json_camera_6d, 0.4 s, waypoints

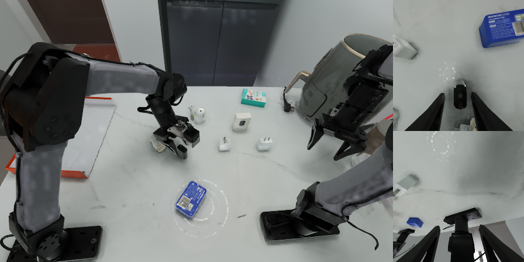R 358 54 527, -21 80 57, 89 39 -23, 70. L -51 52 617, 34 79 51, -66 59 -47, 50. Camera 563, 4 -61 -79
{"right": {"position": [0.358, 0.054, 0.527], "rotation": [0.407, -0.459, 0.790, 0.890, 0.395, -0.229], "gripper": 0.070}, "left": {"position": [-0.051, 0.052, 0.617], "rotation": [0.671, 0.173, -0.721, -0.658, 0.588, -0.471], "gripper": 0.050}}

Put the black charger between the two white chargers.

{"right": {"position": [0.358, 0.054, 0.527], "rotation": [0.406, -0.459, 0.790, 0.891, 0.393, -0.229], "gripper": 0.070}, "left": {"position": [-0.051, 0.060, 0.620], "rotation": [0.686, 0.155, -0.711, -0.643, 0.586, -0.493], "gripper": 0.044}}
